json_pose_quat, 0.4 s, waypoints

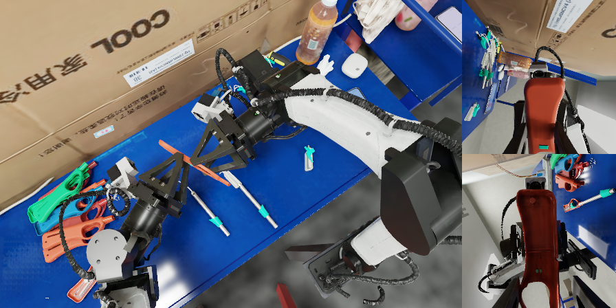R 297 -34 193, -9 98 -18, -21 -20 -96, 51. L 322 -1 184, 51 -86 4, 20 16 97, 28. Camera 145 0 742, 25 -15 -96, -51 -86 1
{"right": {"position": [0.297, -0.034, 0.193], "rotation": [0.631, -0.767, 0.054, 0.103], "gripper": 0.051}, "left": {"position": [0.322, -0.001, 0.184], "rotation": [0.714, 0.641, 0.266, 0.099], "gripper": 0.028}}

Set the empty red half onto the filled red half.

{"right": {"position": [0.296, -0.055, 0.196], "rotation": [0.632, -0.767, 0.052, 0.101], "gripper": 0.052}, "left": {"position": [0.307, 0.023, 0.172], "rotation": [0.686, 0.652, 0.310, 0.091], "gripper": 0.024}}
